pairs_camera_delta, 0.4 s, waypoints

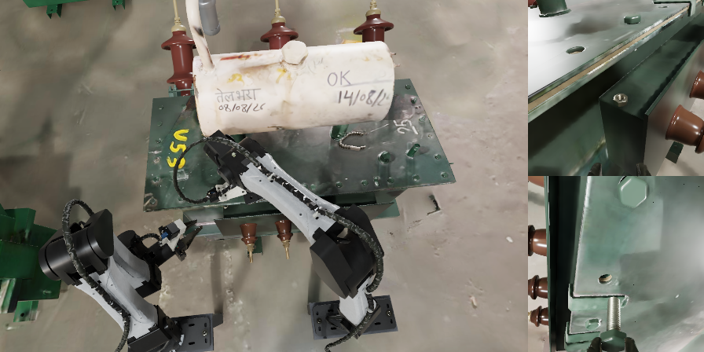R -12 25 787, 17 17 97, -32 -92 22, 15. L -195 143 863, 72 -53 45, 67 70 -24, 22. Camera 803, -1 -38 -92

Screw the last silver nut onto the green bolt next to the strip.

R: position x=+2 y=+6 z=+8 rotation rx=-3.5 ry=-0.7 rz=-2.0 grip=-15 | L: position x=+0 y=+0 z=+0 rotation rx=-0.1 ry=+0.0 rz=+0.0 grip=+1
